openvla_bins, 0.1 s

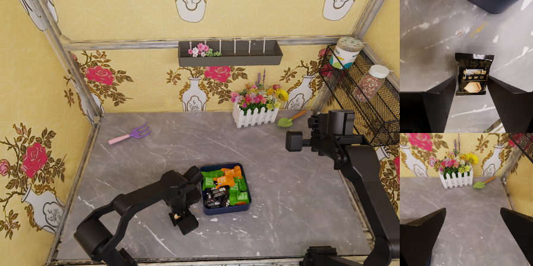R 355 10 769, 0 -20 98, 100 -2 0, 85. L -78 303 866, -2 64 77, 52 66 -54, 45. Camera 898, -1 -63 -78

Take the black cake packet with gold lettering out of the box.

128 128 128 128 128 128 253 128 130 130 128 128 129 128
